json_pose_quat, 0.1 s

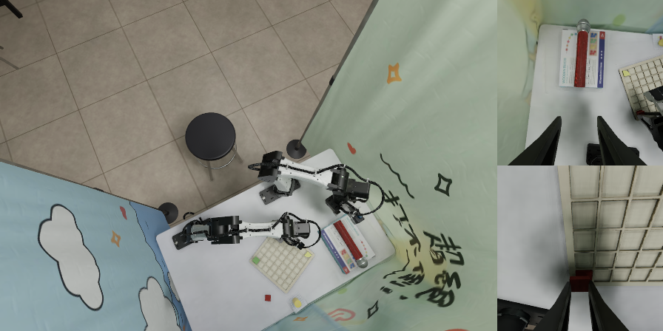R 170 139 33, 1 3 -100, 38 -93 -3, 24. L 206 378 198, 48 3 -88, 8 -100 1, 50. Camera 133 -10 1358, -22 11 -97, 46 89 0
{"right": {"position": [0.170, 0.139, 0.033], "rotation": [0.016, -0.981, -0.192, -0.007], "gripper": 0.024}, "left": {"position": [0.206, 0.378, 0.198], "rotation": [0.005, -0.968, -0.043, -0.247], "gripper": 0.050}}

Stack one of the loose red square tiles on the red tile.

{"right": {"position": [0.169, 0.132, 0.032], "rotation": [0.005, -0.981, -0.192, 0.000], "gripper": 0.013}, "left": {"rotation": [0.005, -0.968, -0.042, -0.247]}}
